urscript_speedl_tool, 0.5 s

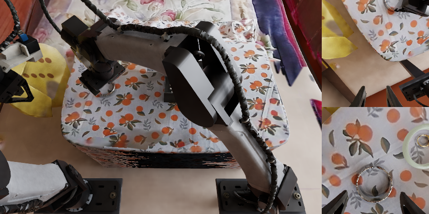R -181 522 363, -23 95 21, 66 -1 75, 76. L -327 403 245, 9 99 13, 86 -1 -51, 32. Camera 565, 0 88 47, 100 0 0

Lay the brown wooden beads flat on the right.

speedl(in_tool([-0.030, 0.202, -0.051, -0.08, 0.04, 0.18]), a=5) # right
rq_move(116) # right
speedl(in_tool([0.000, 0.000, 0.000, 0.00, 0.00, 0.00]), a=5) # left
rq_move(170) # left
